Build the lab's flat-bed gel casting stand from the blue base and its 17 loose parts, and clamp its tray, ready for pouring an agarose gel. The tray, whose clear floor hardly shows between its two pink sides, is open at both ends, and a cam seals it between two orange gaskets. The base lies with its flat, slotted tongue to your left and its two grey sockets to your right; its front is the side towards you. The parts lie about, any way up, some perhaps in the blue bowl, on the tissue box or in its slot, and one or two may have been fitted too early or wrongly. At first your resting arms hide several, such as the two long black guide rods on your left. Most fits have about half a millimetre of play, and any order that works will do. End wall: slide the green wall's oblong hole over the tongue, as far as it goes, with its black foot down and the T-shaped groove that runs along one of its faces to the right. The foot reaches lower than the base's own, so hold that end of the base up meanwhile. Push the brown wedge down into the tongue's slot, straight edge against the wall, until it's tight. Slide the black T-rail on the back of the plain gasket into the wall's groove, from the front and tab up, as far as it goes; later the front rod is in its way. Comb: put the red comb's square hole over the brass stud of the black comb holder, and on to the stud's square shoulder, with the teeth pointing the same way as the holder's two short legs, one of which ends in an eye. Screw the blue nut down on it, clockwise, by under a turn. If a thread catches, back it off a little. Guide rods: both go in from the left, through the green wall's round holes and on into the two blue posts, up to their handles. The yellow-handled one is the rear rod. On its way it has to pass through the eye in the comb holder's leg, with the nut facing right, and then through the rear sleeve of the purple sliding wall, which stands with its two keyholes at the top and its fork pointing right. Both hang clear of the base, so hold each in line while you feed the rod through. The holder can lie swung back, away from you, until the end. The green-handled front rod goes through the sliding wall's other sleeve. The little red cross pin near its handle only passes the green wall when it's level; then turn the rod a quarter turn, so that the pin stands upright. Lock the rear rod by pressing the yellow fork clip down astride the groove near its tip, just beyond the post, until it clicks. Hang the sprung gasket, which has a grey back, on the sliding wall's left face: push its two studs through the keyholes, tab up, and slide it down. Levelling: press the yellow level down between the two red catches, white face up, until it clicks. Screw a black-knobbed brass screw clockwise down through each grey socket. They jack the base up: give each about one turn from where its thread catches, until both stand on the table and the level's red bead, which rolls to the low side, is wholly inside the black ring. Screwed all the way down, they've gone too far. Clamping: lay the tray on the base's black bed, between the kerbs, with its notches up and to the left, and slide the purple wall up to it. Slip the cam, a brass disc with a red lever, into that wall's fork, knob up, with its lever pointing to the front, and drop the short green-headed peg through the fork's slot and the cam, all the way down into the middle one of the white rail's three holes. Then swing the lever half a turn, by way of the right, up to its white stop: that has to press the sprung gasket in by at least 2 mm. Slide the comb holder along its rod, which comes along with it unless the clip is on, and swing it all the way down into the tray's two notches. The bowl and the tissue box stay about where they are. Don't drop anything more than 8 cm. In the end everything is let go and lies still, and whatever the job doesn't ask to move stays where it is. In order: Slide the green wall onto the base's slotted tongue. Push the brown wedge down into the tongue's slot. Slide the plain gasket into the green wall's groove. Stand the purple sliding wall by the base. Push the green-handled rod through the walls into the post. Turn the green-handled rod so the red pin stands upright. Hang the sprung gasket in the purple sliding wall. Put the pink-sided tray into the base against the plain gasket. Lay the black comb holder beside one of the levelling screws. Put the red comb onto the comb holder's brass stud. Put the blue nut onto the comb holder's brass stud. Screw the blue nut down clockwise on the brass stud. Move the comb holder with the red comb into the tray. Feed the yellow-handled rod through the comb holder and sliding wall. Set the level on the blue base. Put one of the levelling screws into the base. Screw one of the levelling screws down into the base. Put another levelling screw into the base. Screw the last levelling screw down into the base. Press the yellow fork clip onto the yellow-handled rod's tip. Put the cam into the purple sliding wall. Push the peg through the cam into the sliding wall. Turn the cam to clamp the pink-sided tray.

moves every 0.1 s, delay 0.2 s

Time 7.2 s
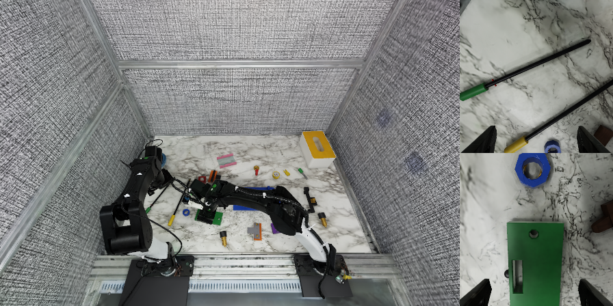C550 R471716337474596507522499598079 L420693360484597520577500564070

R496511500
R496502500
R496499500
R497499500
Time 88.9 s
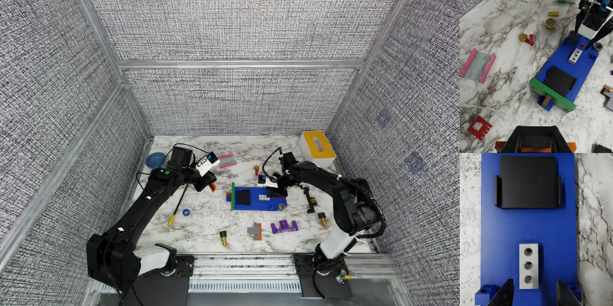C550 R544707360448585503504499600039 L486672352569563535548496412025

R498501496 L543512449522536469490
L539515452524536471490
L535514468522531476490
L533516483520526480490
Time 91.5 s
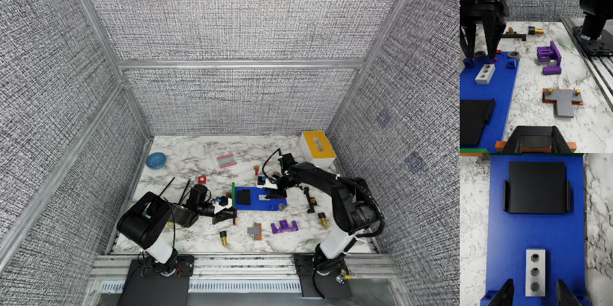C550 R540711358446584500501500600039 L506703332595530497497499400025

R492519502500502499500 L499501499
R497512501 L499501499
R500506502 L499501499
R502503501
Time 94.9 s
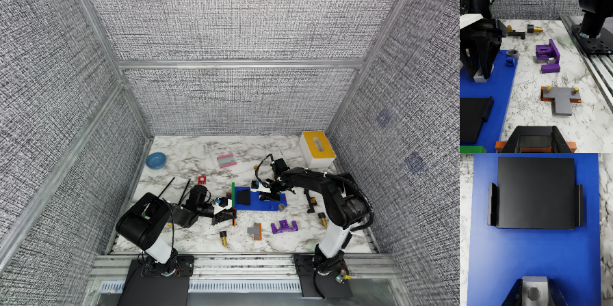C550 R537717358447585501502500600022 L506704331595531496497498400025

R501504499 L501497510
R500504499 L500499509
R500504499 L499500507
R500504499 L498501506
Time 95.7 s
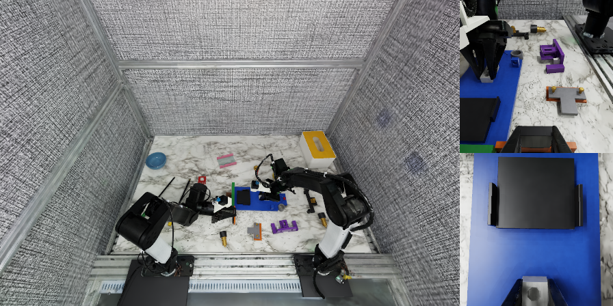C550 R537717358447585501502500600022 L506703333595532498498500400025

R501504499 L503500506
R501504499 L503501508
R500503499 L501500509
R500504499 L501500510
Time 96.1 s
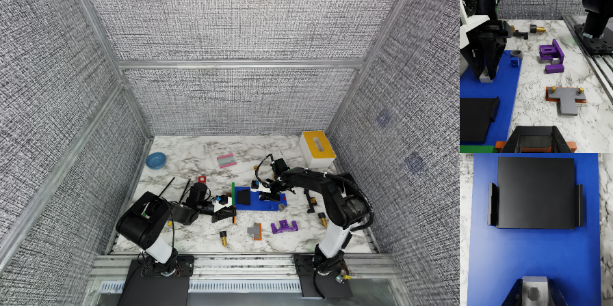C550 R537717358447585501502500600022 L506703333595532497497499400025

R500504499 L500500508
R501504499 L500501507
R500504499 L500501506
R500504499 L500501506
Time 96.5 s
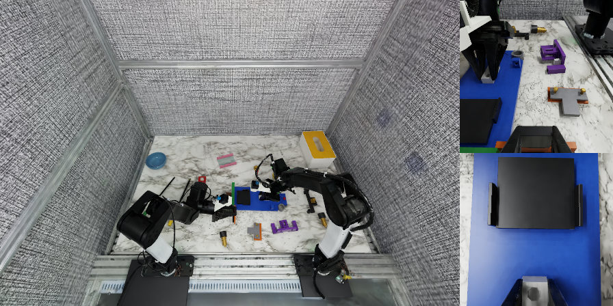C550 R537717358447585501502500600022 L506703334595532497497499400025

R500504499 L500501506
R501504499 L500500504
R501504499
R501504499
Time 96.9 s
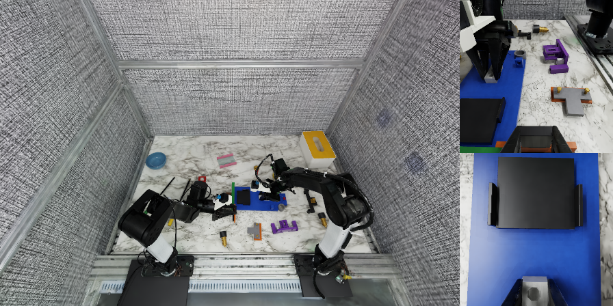C550 R537717358447585501502500600022 L506703336595532498498500400025

R500504499
R500504499
R500503499
R501504499
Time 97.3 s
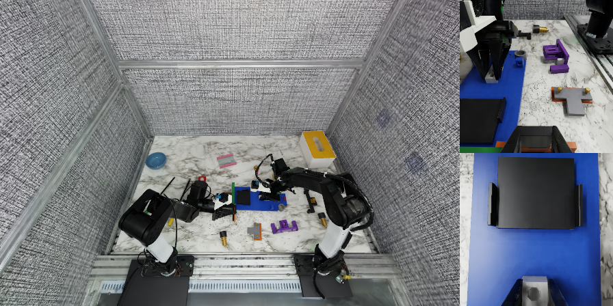C550 R537717358447585501502500600022 L506703336595531497497500400025

R501504499
R500504499
R500504499 L500500502501501500490
R500504499 L500500505
R501504499 L499500507502501500490
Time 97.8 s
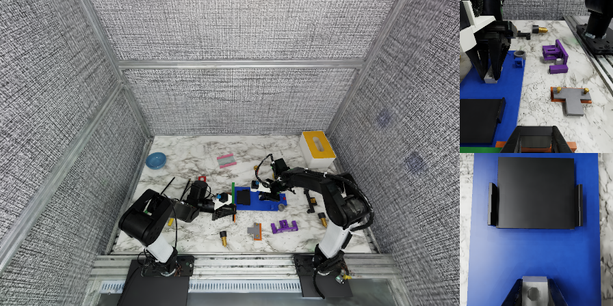C550 R537717358447585501502500600022 L506703336595531497497499400025

R501503499 L499500507
R500504499 L500500506
R500504499 L500499507
R500504499 L500499505
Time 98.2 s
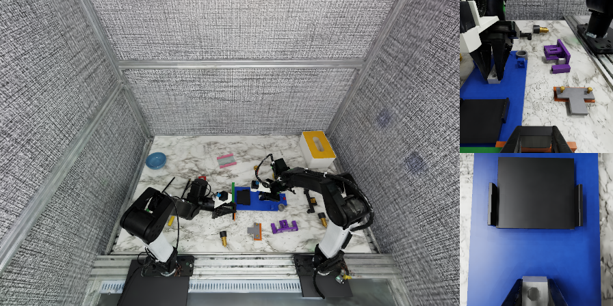C550 R537717358447585501502500600022 L506703338595531496496500400025

R501503499 L500499502
R501504499
R500503499
R500504499 L500499501501499500540
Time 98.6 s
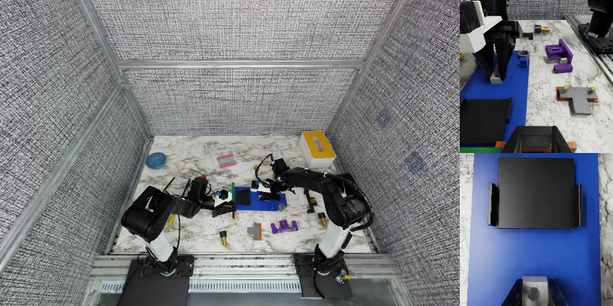C550 R537717358447585501502500600022 L506703339595531496496500400025

R500503499 L500499501501499500540
R501504499 L500499501501499500540
R501504499 L500499501501499500531
R501504499 L500500501501499500525
R500504499 L500500501501499500511
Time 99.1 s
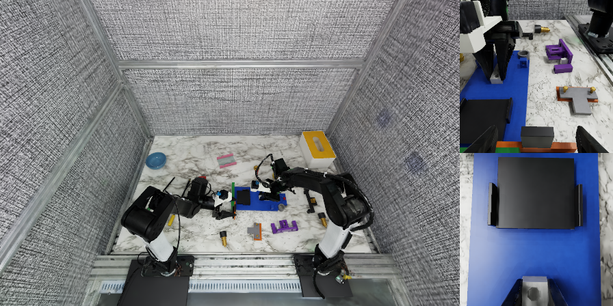C550 R537717358447585501502500600022 L506703339595531496496500400082

R500503499
R500504499
R501503499
R501503499 L497506497500498507500
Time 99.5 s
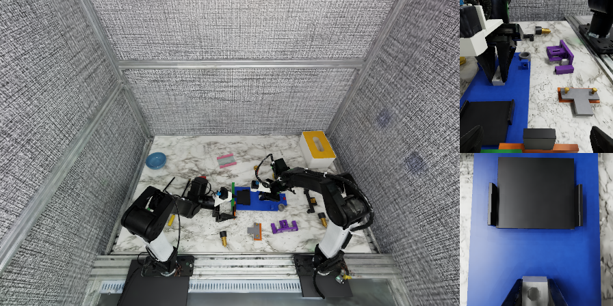C550 R537717358447585501502500600022 L506702340595531497496502400093

R501504499 L496511495501498513500
R500503499 L494511494503497517500
R500504499 L494510495505497520500
R500504499 L493508497507496522500
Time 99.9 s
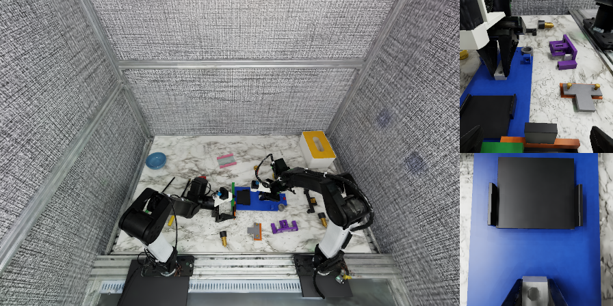C550 R537717358447585501502500600022 L505704339592538500499503400093

R501503499 L492507498508496524500
R501504499 L491506498509496526500
R500504499 L490506498510495527500
R500504499 L489505498510495527500
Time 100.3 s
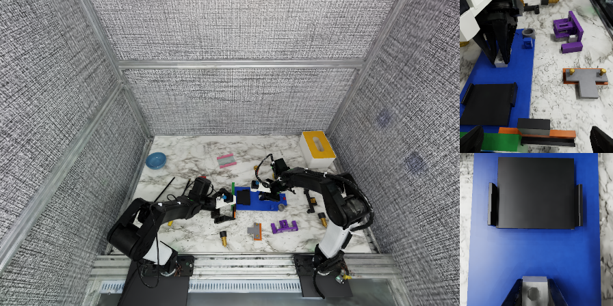C550 R537717358447585501502500600022 L504704338583555507501513401093

R500503499 L489504499510494527500
R501503499 L489502501510494526500
R501504499 L489500501511494526500
R501504499 L492498501511496522500
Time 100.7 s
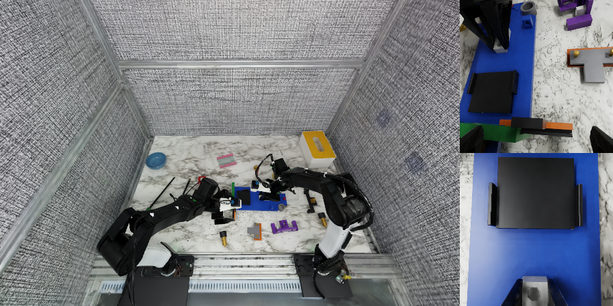C550 R537717358447585501502500600022 L503704337568572517499524403093

R500504499 L495495501511497518500
R500504499 L496503503508499510500
R500504499 L497510504505501504500
R501504499 L497512507
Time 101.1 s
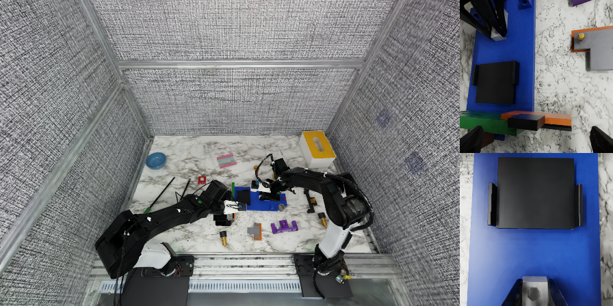C550 R537717358447585501502500600022 L503704337554580526496533406093

R501504499 L498514508500502501500
R501503499 L498509510
R500503499 L500504508499502501500
R500503499 L502499507
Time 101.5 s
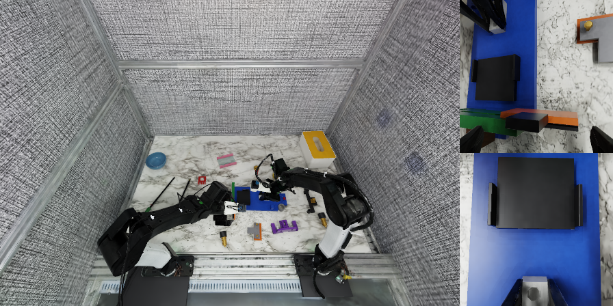C550 R537717358447585501502500600022 L501708339553581527496534406093

R500504499 L504497508
R501504499 L504497510
R501504499 L505498510
R501504499 L505497511
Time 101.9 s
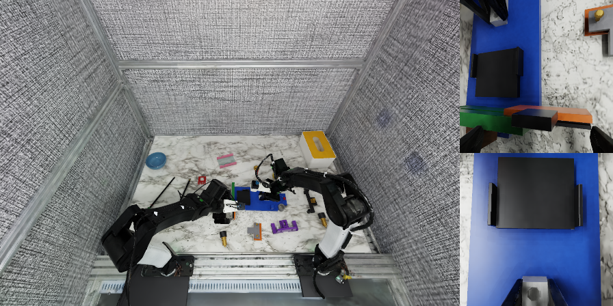C550 R537717358447585501502500600022 L501708341552581526495533406093

R500504499 L504496514
R500503499 L502495516
R500504499 L501494519503500500500
R501504499 L500494521504499500500
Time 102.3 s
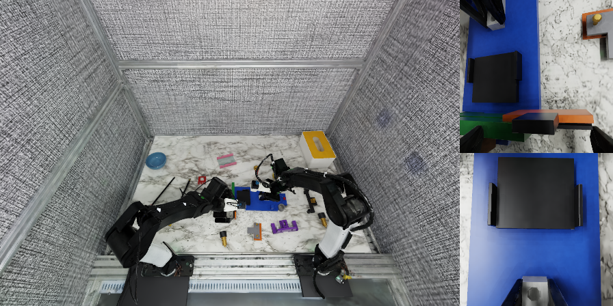C550 R537717358447585501502500600022 L502709341554582521493530405093

R501503499 L500494523505498500500
R500503499 L500494520506497501500
R500503499 L502495513504499500500
R500503499 L503496508
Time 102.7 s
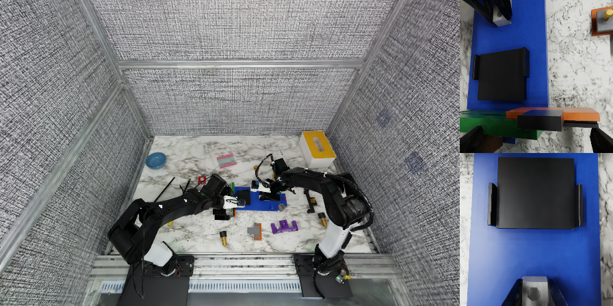C550 R537717359447585501502500600022 L501709345553581524495531405093

R501503499 L503496506
R501503499 L502497506
R501503499 L502497505
R500503499 L502497504
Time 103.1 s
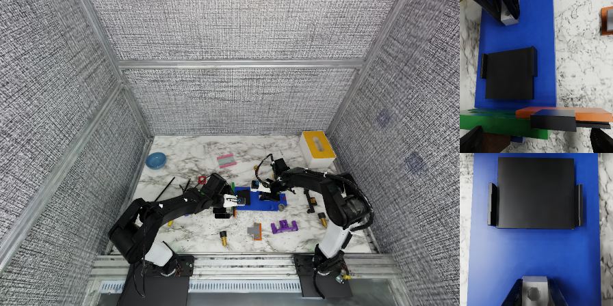C550 R537717359447585501502500600022 L502708346553581525495532405093

R500503499 L502498502
R500503499 L502498502
R501503499 L501498501
R501503499 L501498501
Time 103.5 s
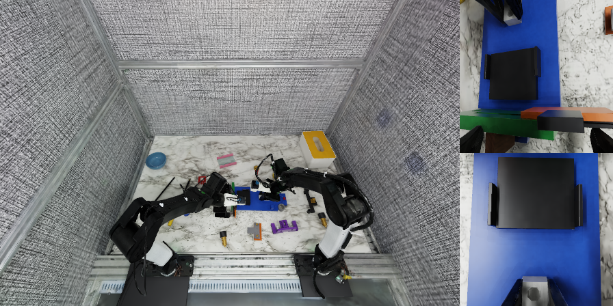C550 R537717359447585501502500600022 L502708347553581525494533406093

R501503499 L501498500
R500503499 L501499500
R500503499
R500503499
R501503499
R500503499
R500503499
R500503499
R501503499 L502498490501499500500
R501503499 L503497479501497501500
R501503499 L501498486501498501500
R500503499 L501499493
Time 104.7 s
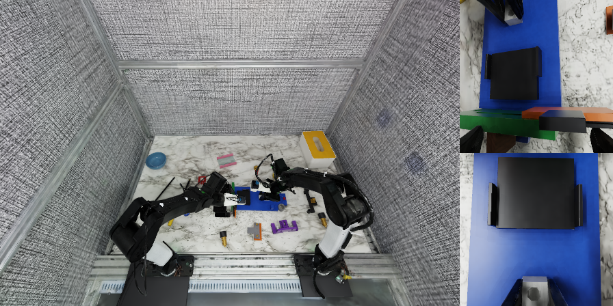C550 R537717358447585501502500600022 L502707347551581527495534406093

R500503499 L501502501
R500503499 L502503504
R501503499 L503503505
R501503499 L504502507
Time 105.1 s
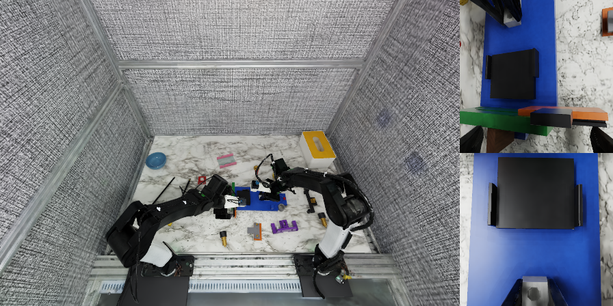C550 R537717358447584501502500600022 L502707346551581528495535407093

R500503499 L504499507
R500504499 L504497508
R501504499 L504497505
R501503499 L504497503
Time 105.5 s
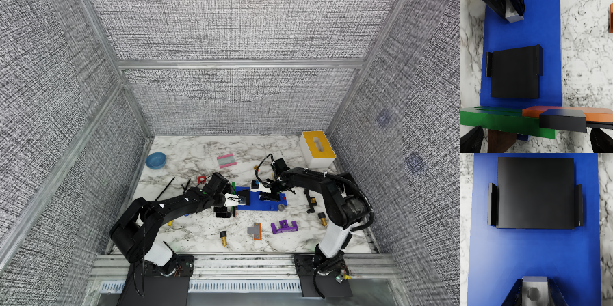C550 R537717358447584501502500600022 L502708348550582528496534406093

R501503499 L504498500
R500503499 L504498500
R500504499 L504499500
R501503499 L504499500
R501503499 L504499499
R501503499 L503498500
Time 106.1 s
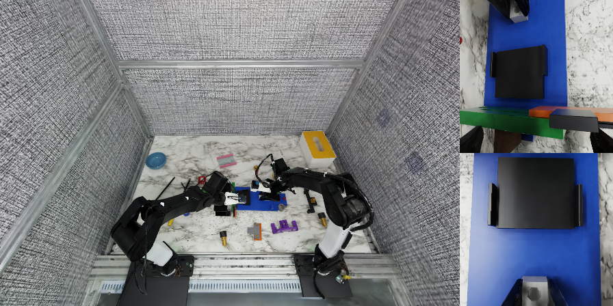C550 R537717358447584501502500600022 L502707349550582527496534406093

R500503499 L502498500
R500503499 L502498501
R501504499 L502498500
R501503499 L502498501
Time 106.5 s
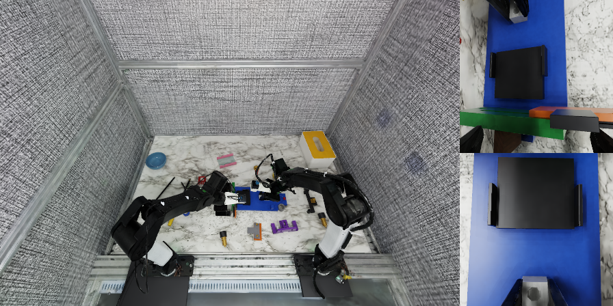C550 R537717358447584501502500600022 L502707349551582527496533406093

R501504499 L502498501
R500503499 L502498501
R500503499 L502498501
R501503499 L502498501
R501503499 L502498501
R501503499 L502498501
R500504499 L502499494
R500503499 L503499488
R500503499 L502500483
R501503499 L502500478
R501504499 L502501474
R500503499 L503503473499501498500
R500503499 L502504481498502498500
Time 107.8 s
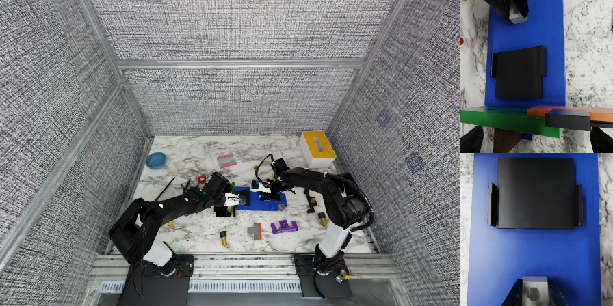C550 R537717358446584501502500600022 L502706347550581530496536407093

R500504499 L501505488497502499500
R500504499 L498508493496501500500
R500504499 L493511496496500502500
R500503499 L495512498496500502500
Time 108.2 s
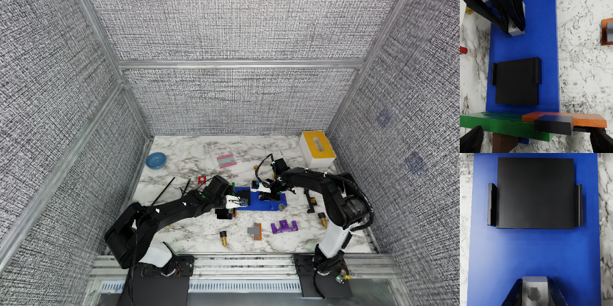C550 R537717358446584501502500600022 L504705345553579530496538408093

R500503499 L496513500497500503500
R500503499 L496511501498500504500
R500503499 L497510502499500504500
R500503499 L496509504500500504500
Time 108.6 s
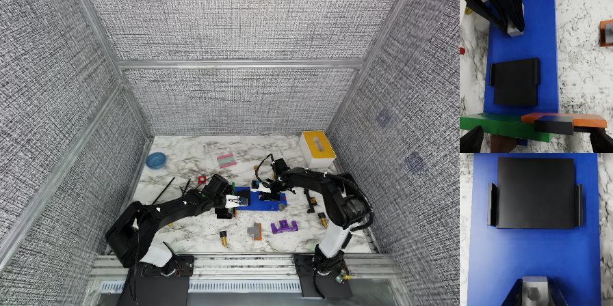C550 R537717358446584501502500600022 L504705345554580527496535407093

R500503499 L494507506500500503500
R500503499 L493508507501499503500
R500504499 L493509509502498503500
R500503499 L493509507502498503500
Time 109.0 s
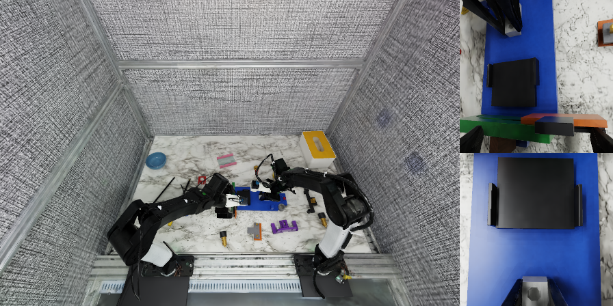C550 R537717358446584501502500600022 L504705346554580525494533406093

R500504499 L493508507502498504500
R500504499 L494508506503498504500
R500503499 L494508506503498504500
R500503499 L493508506503498504500
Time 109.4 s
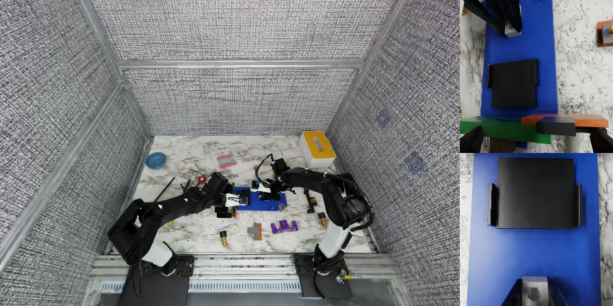C550 R537717358446584501502500600022 L504705346555580524494533406093

R500503499 L493508507503497504500
R500503499 L493508506502497504500
R500504499 L494508506502498504500
R500503499 L494508506502498504500
R500503499 L494508505502498504500
R500504499 L494508505502497504500
R500504499 L493508505502497504500
R500503499 L493508505502497504500
R500503499 L493508505502497504500
R500503499 L493508505502497504500
R500503499 L493508505502497504500
R500503499 L493508497502497504500
R500504499 L493508488501496503500
R500503499 L492508484501496503500
R500503499 L492509479500497503500
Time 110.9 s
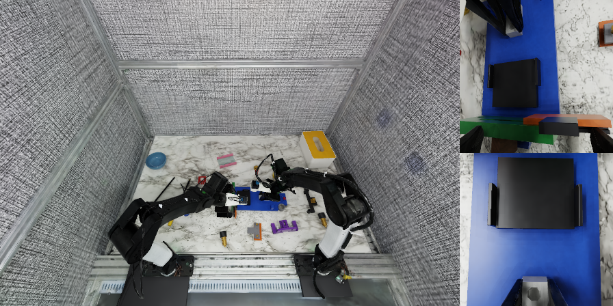C550 R537717358446584501502500600022 L504705346555580525494534406093

R500503499 L492509484498498503500
R500503499 L493508489497500503500
R500503499 L492509493496500502500
R500503499 L491511495497500502500
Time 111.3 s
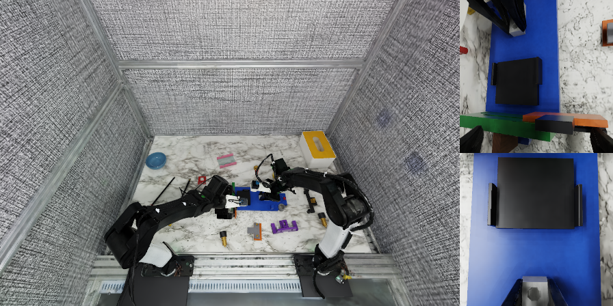C550 R537717358446584501502500600022 L504705345554579530497538407093

R500503499 L493512497497500502500
R500504499 L496513497497500503500
R500503499 L497512498497500504500
R500503499 L497510500497500504500
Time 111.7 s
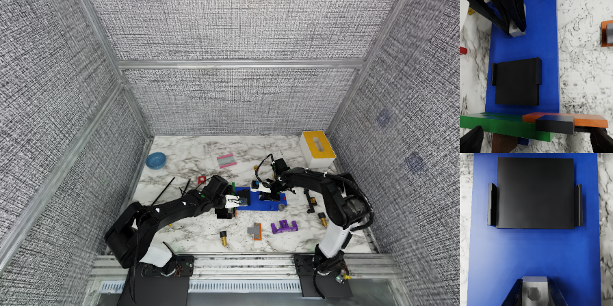C550 R537717358446584501502500600022 L504705345555578529497536407093

R500504499 L495508503498500504500
R500503499 L493507504499500503500
R500504499 L492507506501499503500
R500503499 L491508507501498503500
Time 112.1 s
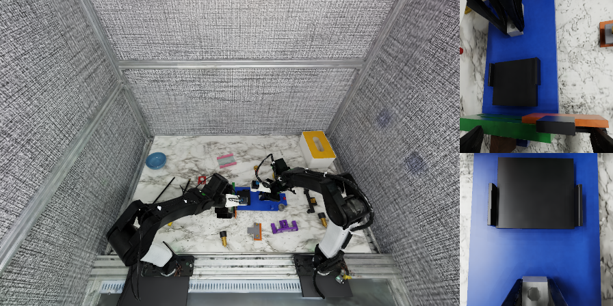C550 R537717358446584501502500600022 L504705346555579526495534406093

R500503499 L492508506501498504500
R500503499 L492509504501499504500
R500504499 L492509501501499504500
R500504499 L492509501500499504500
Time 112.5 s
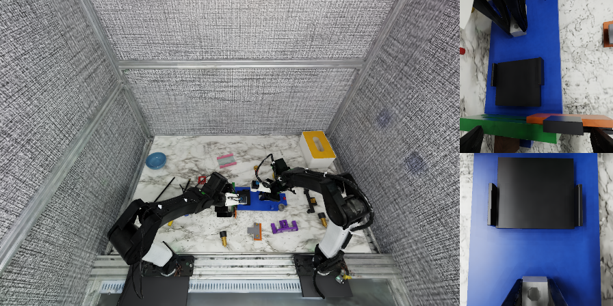C550 R537717358446584501502500600022 L504705347555579526496534406093

R500503499 L492509500500499504500
R500503499 L492509500500499504500
R500503499 L492509499500499505500
R500503499 L492509499499499504500
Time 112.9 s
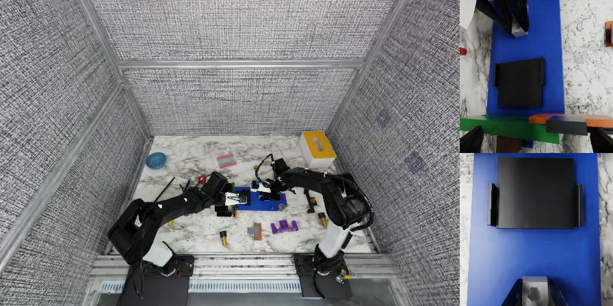C550 R537717358446584501502500600022 L504705347556579527496535406093

R500503499 L493509498499498504500
R500503499 L493509498499499504500
R500503499 L493509497499499504500
R500504499 L494509497498499504500
R500503499 L494509496498499503500
